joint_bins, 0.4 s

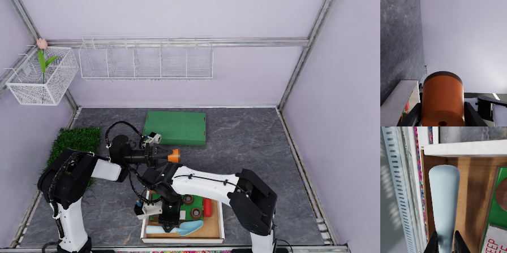R joints 62 107 80 -67 -24 -26, 90 18 73, -40 14 -91, 91 -3 -40, 19. L joints -19 112 47 63 70 -88, 332 18 147, 2 -100 -1, 3 -1 100, 46. Camera -128 -54 864, 65 -1 -76, -1 -100 0

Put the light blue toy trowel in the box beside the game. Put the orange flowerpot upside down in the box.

129 133 119 142 128 127 20 128 128 128 128 128 128 99
